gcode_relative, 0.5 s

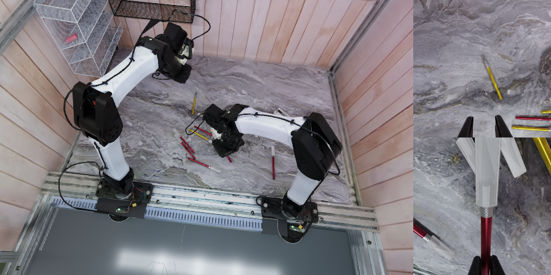R 174 -57 56, -2 -1 -100, 56 -83 0, 6. L 406 141 202, 45 -18 -88, -38 -93 -1, 21. Camera -192 -1 850, 47 3 -88, 11 -99 2

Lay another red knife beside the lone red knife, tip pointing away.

T1 G91 G1 X-13.0 Y-65.3 Z-4.7 A-0.1 B0.3 C-13.2 S0.0
T2 G91 G1 X0.0 Y0.0 Z0.0 A0.0 B0.0 C0.0 S21.5
